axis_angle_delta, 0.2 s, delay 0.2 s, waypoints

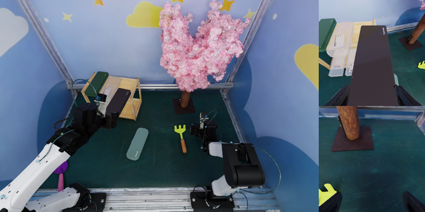R 380 -307 75, 84 -5 -54, -2 -100 5, 92. L 314 173 303, 85 -22 -48, -26 -97 -1, 69. Camera -127 -46 885, 63 -1 -77, -1 -100 1

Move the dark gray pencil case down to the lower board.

right position: 0.0 0.0 0.0
left position: -5.0 1.3 -4.8; rotation: 0.64 0.72 -0.27 0.2; gripper: 2.8
